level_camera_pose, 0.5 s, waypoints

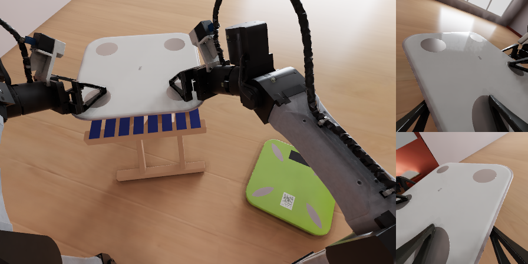R -26 376 397, -69 46 55, 71 29 65, 93. L -257 373 366, 58 46 68, 82 -29 -50, 93. Camera 707, -1 84 54, 100 1 0
R493594349431546555571529565093 L436593342558546568582471450093

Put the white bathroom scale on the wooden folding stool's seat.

R490587347428541556568526568093 L440587340562540567578475443093
